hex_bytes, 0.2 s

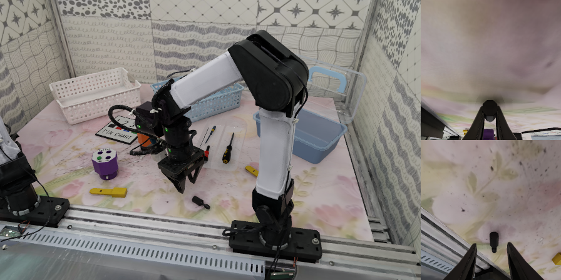R -62 581 611, 9 100 1, 66 -7 75, 42. L -547 619 710, 33 94 0, -4 1 100, 16. Camera 638, 0 59 81, 100 0 0

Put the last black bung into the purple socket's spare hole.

7D782481B82076F7E48C6800800800800800800F88
